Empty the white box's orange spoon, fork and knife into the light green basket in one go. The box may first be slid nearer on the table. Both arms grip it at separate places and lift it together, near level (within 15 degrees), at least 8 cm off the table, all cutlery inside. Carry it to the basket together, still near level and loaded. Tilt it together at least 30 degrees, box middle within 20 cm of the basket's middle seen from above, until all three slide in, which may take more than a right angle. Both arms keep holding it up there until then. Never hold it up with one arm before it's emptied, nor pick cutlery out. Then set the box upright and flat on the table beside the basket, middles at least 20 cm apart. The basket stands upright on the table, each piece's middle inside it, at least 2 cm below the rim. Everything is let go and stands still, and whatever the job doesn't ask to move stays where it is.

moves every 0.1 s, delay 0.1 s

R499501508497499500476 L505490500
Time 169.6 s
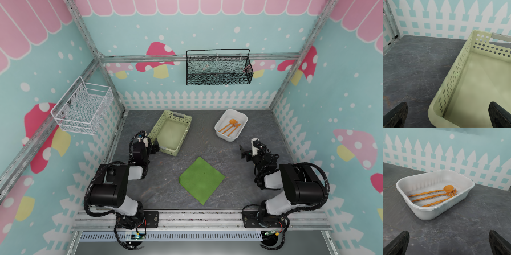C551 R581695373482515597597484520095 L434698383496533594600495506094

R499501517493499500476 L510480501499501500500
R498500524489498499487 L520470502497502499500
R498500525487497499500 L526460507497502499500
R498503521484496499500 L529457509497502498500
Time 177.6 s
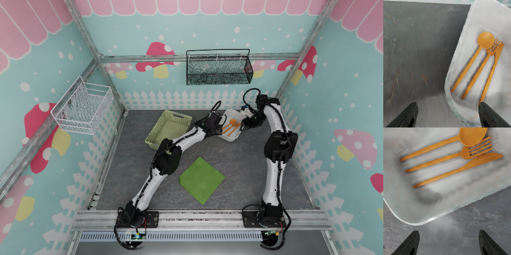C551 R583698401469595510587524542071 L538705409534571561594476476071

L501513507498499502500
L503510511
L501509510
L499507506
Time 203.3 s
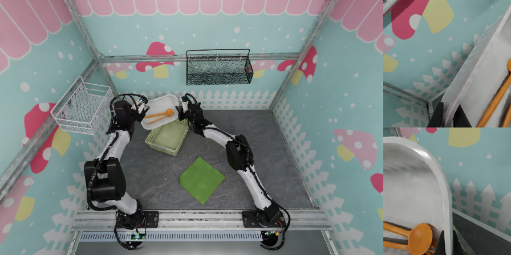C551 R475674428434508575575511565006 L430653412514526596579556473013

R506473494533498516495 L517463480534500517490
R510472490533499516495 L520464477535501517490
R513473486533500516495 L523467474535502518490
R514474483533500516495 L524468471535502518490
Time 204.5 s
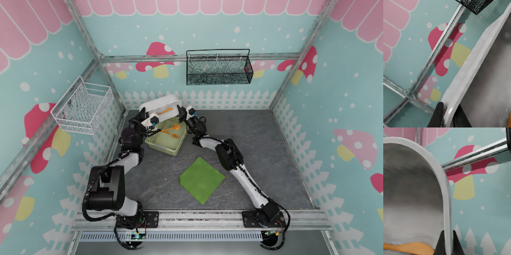C551 R479666424443446562574498567006 L440644396515474595555583513013

R506495489513499503495 L510492486515501506490
R505496491511498502495 L508493488512500505490
R505496491511498502495 L508493488512500505490
R505497490511498502495 L508494488512500505490
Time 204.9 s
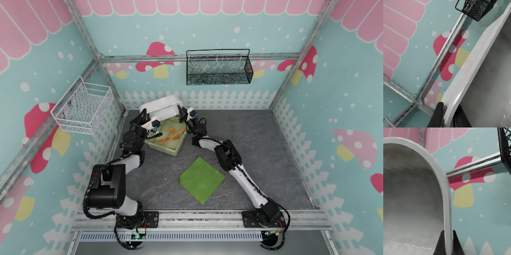C551 R480665423446439558575496566006 L442644393517468593551584519013

R504498491511498502495 L508495489512500504490
R503500492508498500495 L506496491510500503490
R503500493507498499495 L504495492508500502490
R502499493506498499495 L503495493507500501490
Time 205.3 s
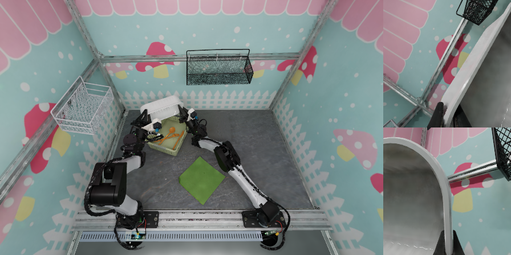C551 R480665422448435555575495566006 L443644392519464591549584523013

R502500494505498498495 L503495493506500501490
R501500494505498498495 L503496494506500501490
R501500494505498498495 L503496494506500501490
R501501494505498498495 L504496494506500501490
R501500494505498498495 L504496494506500501490
R501501495505498498495 L504496494506500501490
R501501495505498498495 L503496494506499500490
R501501495505498498495 L503496494506499500490
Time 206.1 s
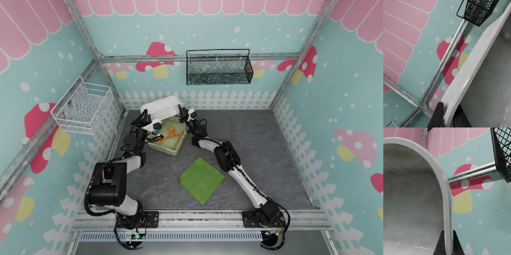C551 R481664422448434554575494565006 L443643392519463591548584524013

R500501495504498498495 L502496495505499500490
R500502495504498498495 L501496496505499500490
R499502496503498498495 L500497496504499500490
R499503496503498498495 L500497496504499500490
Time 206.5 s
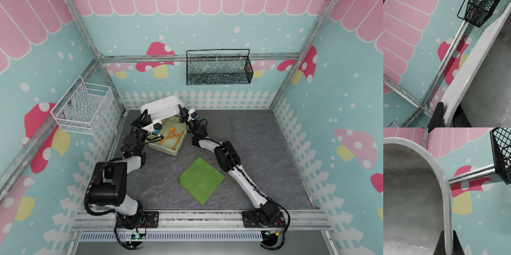C551 R481664421448433554576494565006 L444643391520462590548584525013

R499503496503498498495 L500497496504499500490
R499503496503498498495 L501497496504499500490
R499503496503498498495 L501497496504499500490
R499503496503498498495 L500497496504499500490
R499503496503498498495 L500497497504499500490
R498503496502498498495 L500497497504499500490
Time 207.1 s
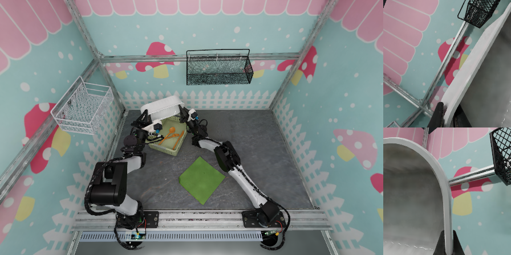C551 R481664421448433553576493565006 L444643391520461590548584525013

R498502496502498498495 L499496497504499500490
R497502496502498498495 L499496497503499500490
R498502497502498498495 L499496497503499500490
R498503497502498498495 L500496497503499500490
R505503496499498496495 L506496498500499498490
R512504494495498494495 L512496499497499496490
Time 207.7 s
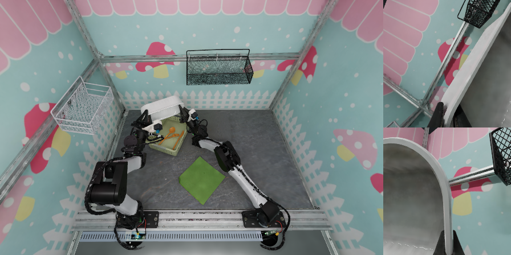C551 R482664421448433553575493565006 L444643391520461590548584525013

R524505491489497490495 L521496501490498492490
R532493488487497487495 L528487499489498489490
R523482489493497490495 L520479496494498491490
R524481490492498490495 L521479499493497491490
